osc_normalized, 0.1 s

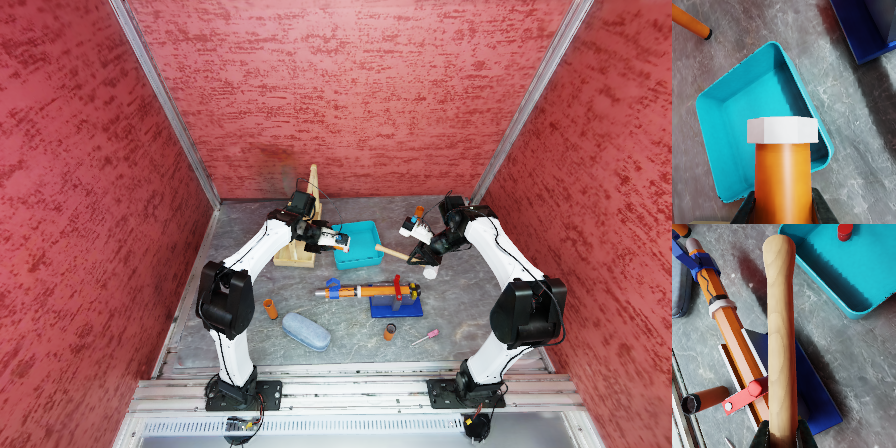R 325 -181 185, 3 59 -81, 84 -45 -29, 15. L 401 59 166, 21 -62 -76, -87 25 -44, 28. Camera -116 51 888, 64 0 -77, -1 -100 0

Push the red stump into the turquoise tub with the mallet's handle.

[-0.012, 0.015, 0.012, -0.006, -0.009, 0.003, 1.00, -0.016, 0.042, 0.020, 0.003, 0.003, 0.024, 1.00]
